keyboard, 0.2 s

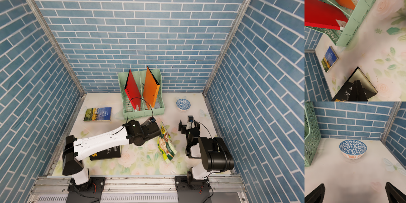R 264 791 481, 8 21 97, 99 -11 -6, 91. L -77 678 358, -15 74 66, 65 58 -50, 0. Camera 899, 1 77 64, 100 -2 0

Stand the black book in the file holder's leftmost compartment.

-
